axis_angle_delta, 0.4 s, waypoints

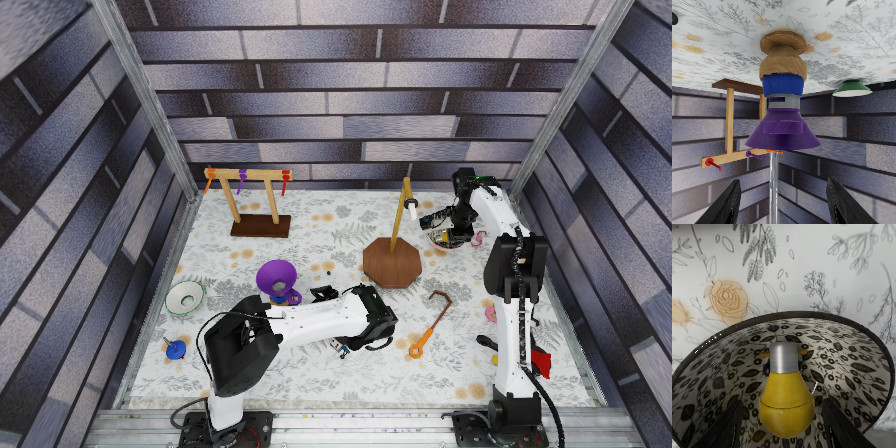R 512 -297 52, 14 0 -99, 99 1 14, 58. L 238 135 160, 62 61 -49, -70 71 0, 60. Camera -120 59 893, 63 0 -78, 0 -100 0

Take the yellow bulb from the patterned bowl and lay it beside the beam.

right position: 0.1 0.0 -0.6; rotation: 0.18 0.05 -0.98 1.0; gripper: 5.7
left position: 0.0 0.0 0.0; gripper: 6.1
